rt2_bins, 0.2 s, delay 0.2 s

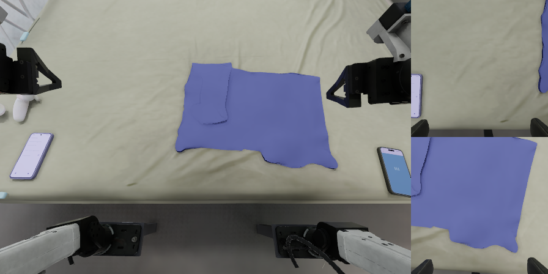R 284 -282 285, 46 3 -89, 8 -100 1, 88. L 276 338 309, 48 0 -88, 2 -100 1, 94. Camera 60 12 545, 43 0 -91, 1 -100 1

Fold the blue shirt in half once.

0 141 167 110 128 122 125 41 128 128 128 128 128 128 0
